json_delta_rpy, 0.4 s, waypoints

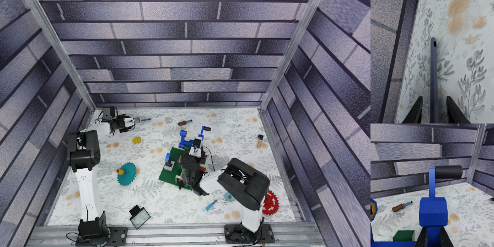R 356 -114 173, 95 -32 -3, -32 -95 -1, 14. L 595 278 49, 64 -44 -63, -75 -18 -64, 33. Camera -115 -36 903, 63 -1 -78, -2 -100 0

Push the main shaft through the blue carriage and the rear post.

{"right": {"position": {"x": 0.0, "y": 0.1, "z": 0.0}, "rotation": {"roll": -0.1, "pitch": 0.0, "yaw": 0.0}, "grip": 0.00}, "left": {"position": {"x": 30.0, "y": -16.8, "z": -26.8}, "rotation": {"roll": 0.5, "pitch": 0.0, "yaw": 0.5}, "grip": 0.34}}
